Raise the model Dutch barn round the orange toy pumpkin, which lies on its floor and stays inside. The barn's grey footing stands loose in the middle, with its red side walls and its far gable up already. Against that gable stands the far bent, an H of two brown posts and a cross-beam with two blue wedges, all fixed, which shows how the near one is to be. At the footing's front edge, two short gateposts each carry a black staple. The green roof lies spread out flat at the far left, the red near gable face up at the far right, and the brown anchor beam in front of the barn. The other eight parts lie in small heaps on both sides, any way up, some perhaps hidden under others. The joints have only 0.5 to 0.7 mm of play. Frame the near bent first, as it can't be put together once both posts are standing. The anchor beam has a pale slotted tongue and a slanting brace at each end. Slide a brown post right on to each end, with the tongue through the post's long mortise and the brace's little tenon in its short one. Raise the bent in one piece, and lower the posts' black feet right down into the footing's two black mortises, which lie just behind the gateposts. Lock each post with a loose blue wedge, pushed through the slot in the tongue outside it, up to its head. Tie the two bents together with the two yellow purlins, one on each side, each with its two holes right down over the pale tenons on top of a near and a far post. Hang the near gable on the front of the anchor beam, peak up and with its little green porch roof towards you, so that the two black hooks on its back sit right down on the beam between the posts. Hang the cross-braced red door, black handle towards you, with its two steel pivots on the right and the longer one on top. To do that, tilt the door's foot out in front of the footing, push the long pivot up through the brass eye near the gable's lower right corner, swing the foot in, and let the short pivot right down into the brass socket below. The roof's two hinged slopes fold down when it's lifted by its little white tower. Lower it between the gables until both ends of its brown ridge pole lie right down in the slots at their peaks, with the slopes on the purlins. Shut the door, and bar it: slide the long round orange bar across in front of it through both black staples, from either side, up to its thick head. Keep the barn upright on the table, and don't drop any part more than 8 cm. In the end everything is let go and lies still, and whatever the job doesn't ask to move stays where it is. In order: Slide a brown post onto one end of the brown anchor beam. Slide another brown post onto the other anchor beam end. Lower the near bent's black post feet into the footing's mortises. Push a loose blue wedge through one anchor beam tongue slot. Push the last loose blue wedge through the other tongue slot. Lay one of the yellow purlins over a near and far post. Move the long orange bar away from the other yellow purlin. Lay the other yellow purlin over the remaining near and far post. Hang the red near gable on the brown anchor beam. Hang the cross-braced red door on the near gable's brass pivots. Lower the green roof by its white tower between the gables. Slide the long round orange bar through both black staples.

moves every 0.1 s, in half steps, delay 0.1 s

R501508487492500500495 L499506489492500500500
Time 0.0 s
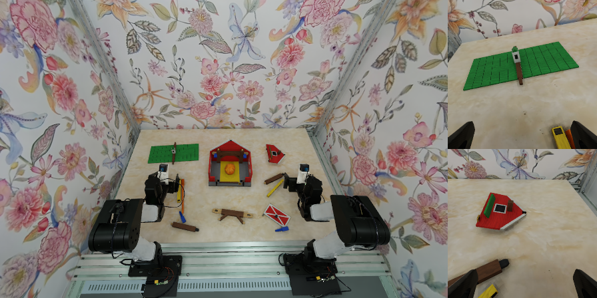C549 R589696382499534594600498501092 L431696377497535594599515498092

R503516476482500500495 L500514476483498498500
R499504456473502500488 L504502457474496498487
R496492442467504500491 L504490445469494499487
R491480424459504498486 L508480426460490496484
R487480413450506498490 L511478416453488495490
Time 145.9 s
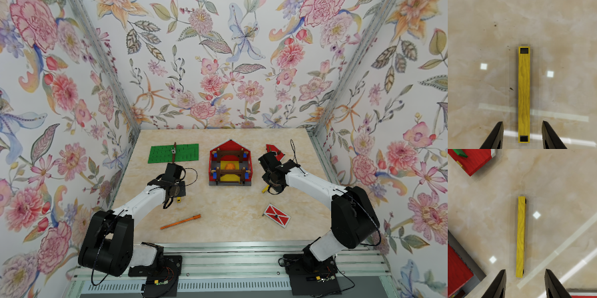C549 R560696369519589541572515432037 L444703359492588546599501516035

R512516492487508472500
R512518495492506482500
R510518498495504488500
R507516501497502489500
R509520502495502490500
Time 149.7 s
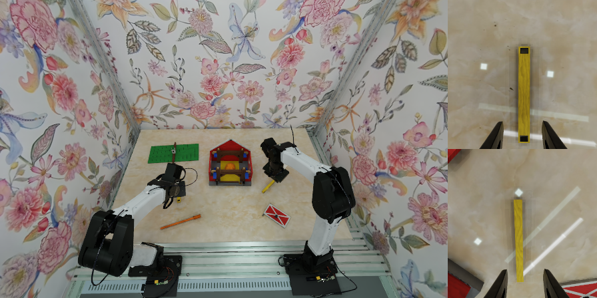C549 R563698375515598513569499428034 L444703359492588546599501516035

R485506511502496507500
R485510508502496507500
R486512506502496507500
R489512503499496507500
R487510502499496507500
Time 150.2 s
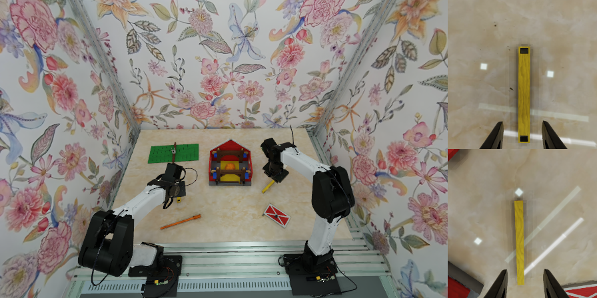C549 R563699375514598513570499428034 L444703359492588546599501516035

R487508502499498507500
R487506502499498507500
R487506502499498507500
R487506502499498507500
R487504502499498507500
R489504501500498506500
R492502500
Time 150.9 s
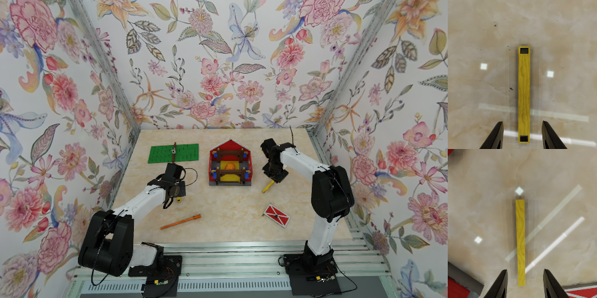C549 R562700376513598513570500428034 L444703359492588546599501516035

R494502500
hold
hold
hold
hold
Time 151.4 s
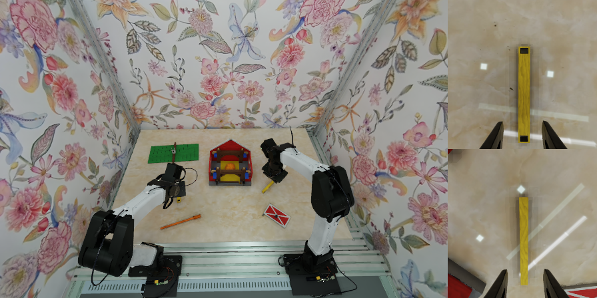C549 R561701376511599513570501429034 L444703359492588546599501516035

R500508506501498501500
R499518513504500501500
R498528511
R499536510
R502534507
R502530507
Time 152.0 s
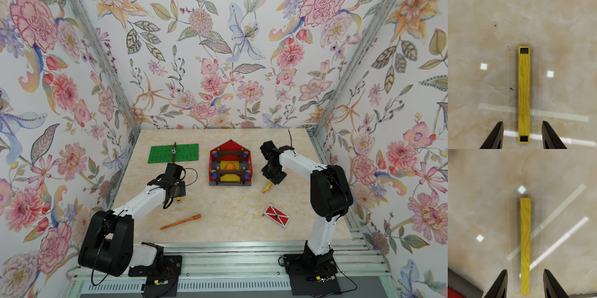C549 R561705376511599513571502429034 L444703359492588546599501516035

R502522510501500501500
R502520510
R503518508
R504516504
R502516504
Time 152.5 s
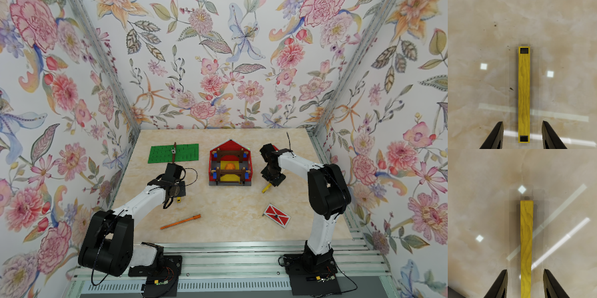C549 R561710376511599513571502429034 L444703359492588546599501516035

R502516504
R503516503499500499500
R504516501
R504510501
R504506501
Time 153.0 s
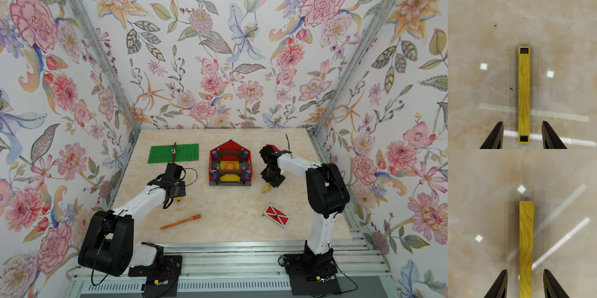C549 R562712376511599513571501430034 L444703359492588546599501516035

R504502501
R504502501
R504502501
hold
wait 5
R500500500500502500466
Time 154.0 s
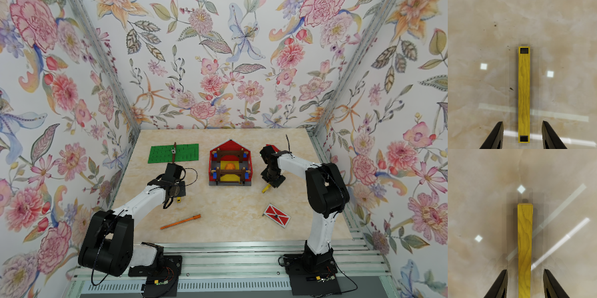C549 R562713377511599513571501429034 L444703359492588546599501516035

R500500500500502500466
R500500500500502500487
R500500500500502500491
R500500500500502500491
R500500500500500500491
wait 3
R501500499
R499482504503500500491
R496462510507500501491
R495452512506500503491
R494442513507500504491
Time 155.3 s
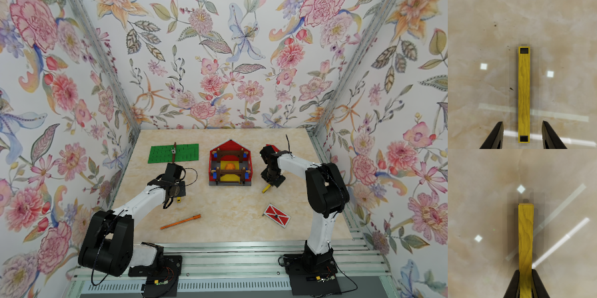C549 R562713376511599513571501429010 L444703359492588546599501516035

R491442513512500508491
R491446510516498512491
R487444518527498521491
R483446522535496529490
R482454526543496536490
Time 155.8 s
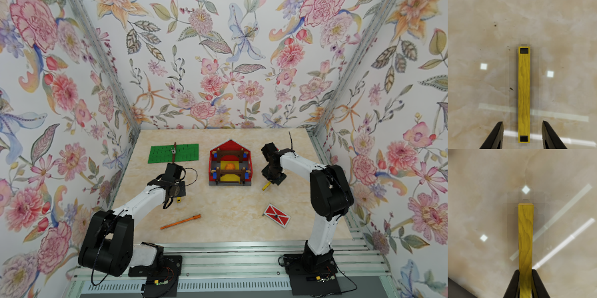C549 R562708377507598518570508429011 L444703359492588546599501516035

R477456531547494540490
R478456534550492543490
R476454535553490543490
R475450537553490543490
R473446535556490542490
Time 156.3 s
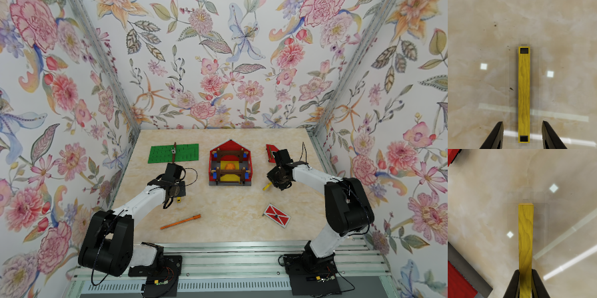C549 R563707376488592536565535432011 L444703359492588546599501516035

R474442538556490542490
R475438537559490542490
R476434538560490541490
R479432535560490541490
R482444529554490538490
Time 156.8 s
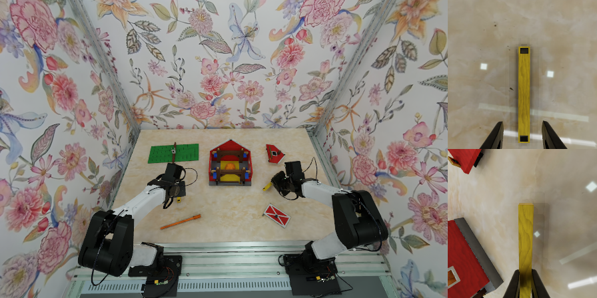C549 R563708375469578555555561443011 L444703359492588546599501516035

R484456526550492534490
R487468520540494528490
R490476520532496521490
R488474522525496514490
R490476520520496510490
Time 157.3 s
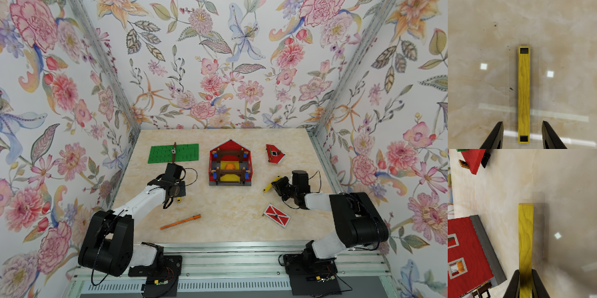C549 R564711374459565565545576452011 L444703359492588546599501516035

R490478518517496508490
R492482515514496505490
R492486512512496505490
R492486512512496505490
R492488512512496505490
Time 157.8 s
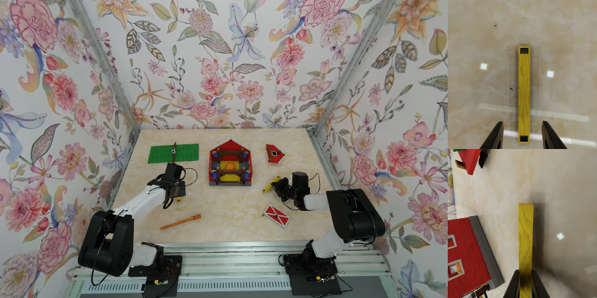C549 R564712375459563566544577454011 L444703359492588546599501516035

R492490512512496505490
R492490509510496504490
R492496506507496504490
R493494502506498503490
R493494502506498503490
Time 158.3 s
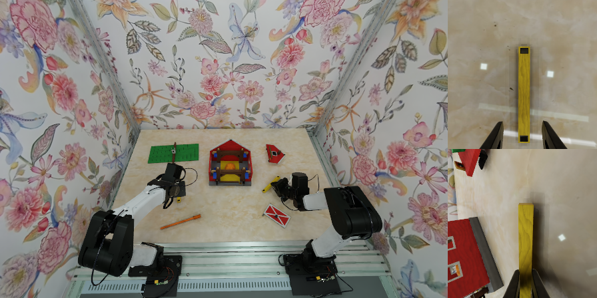C549 R563713376458561567543578455011 L444703359492588546599501516035

R493494499
R494494500
R494494500
R494494500
R494494500
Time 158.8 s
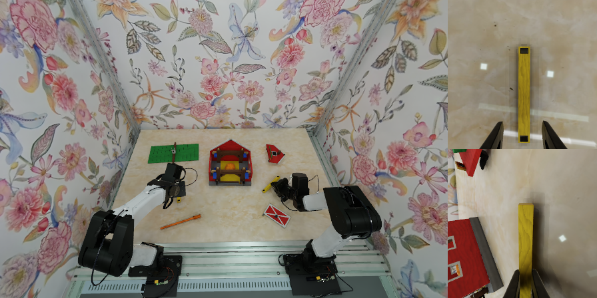C549 R564713376458561568543579456011 L444703359492588546599501516035

R496494502
R496494502
R496494502
R497494503
R497494503
R497494503
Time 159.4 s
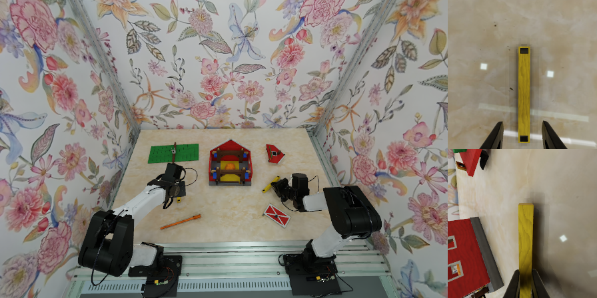C549 R563713376458560568543579456011 L444703359492588546599501516035

R497494503
R499494504
R499496504
R499496504
R499496504
R500496503
R500496503
R499496501
R499496501
hold
hold
hold
R499498501500498500506
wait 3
